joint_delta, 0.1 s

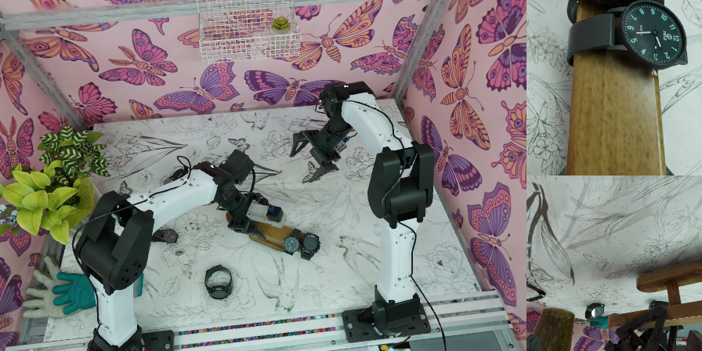R joints 7 124 113 -83 -33 68, 388 -160 144, -14 53 -83, -89 -44 -12, 89. L joints -40 115 82 -45 37 75, 250 -38 78, -27 -56 -79, -88 47 -3, 49. Camera -87 -17 865, 54 -4 -84, -10 -99 -2

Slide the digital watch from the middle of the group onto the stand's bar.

R497499506494507493501 L491522533433545566496
